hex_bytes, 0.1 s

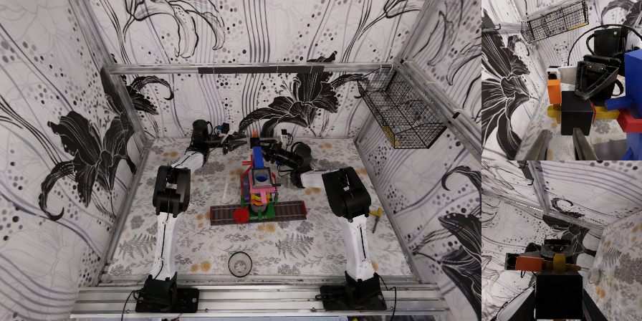R 66 687 651, -89 -16 43, -2 95 31, 40. L 6 673 671, 100 2 9, 8 29 -95, 25. Camera 897, -1 77 64, 100 1 0

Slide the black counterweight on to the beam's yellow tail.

7FB81C80B7DC7FD845FFF7F87FC7C37F57F87F7B65
